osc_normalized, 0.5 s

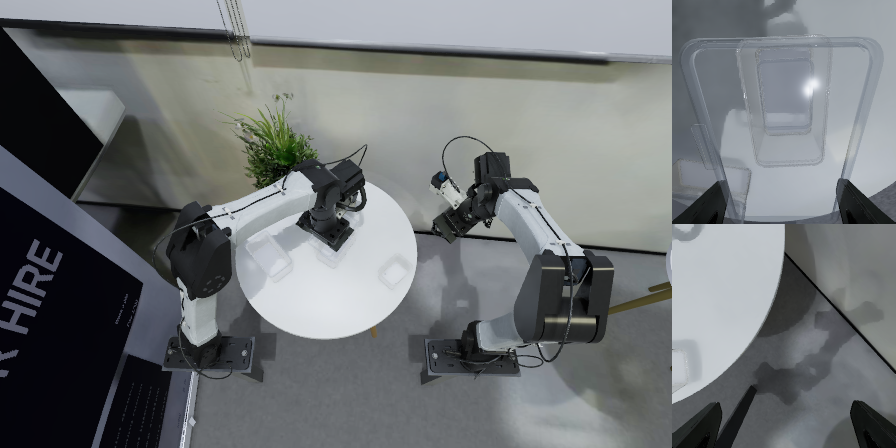R 312 -272 105, 28 25 -92, 66 -75 0, 92. L 257 34 109, 1 -1 -100, -59 -81 0, 75. Camera -132 -14 886, 48 3 -87, 2 -100 -2

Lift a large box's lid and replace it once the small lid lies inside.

[0.000, 0.000, -0.002, 0.000, 0.000, 0.000, -1.00, -0.003, 0.004, 0.000, 0.004, 0.004, -0.001, -0.39]
